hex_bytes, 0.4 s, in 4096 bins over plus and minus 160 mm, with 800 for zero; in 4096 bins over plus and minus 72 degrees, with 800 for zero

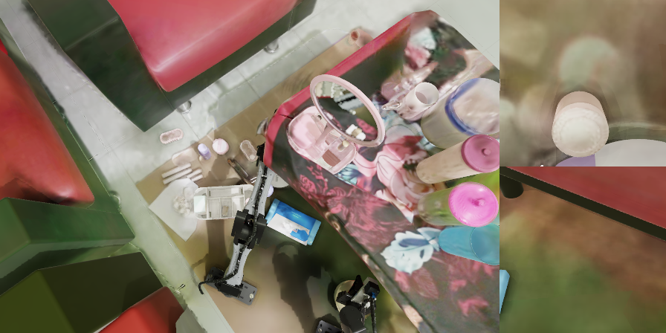R 353 996 -148, 35 53 77, 91 -1 -41, 0. L 84 1139 274, 7 99 12, 97 -4 -23, 60. Camera 1222, 0 97 22, 100 0 0

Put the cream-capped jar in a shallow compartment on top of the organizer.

800800800800800800FF67FE7F09DA8097A47F75B8
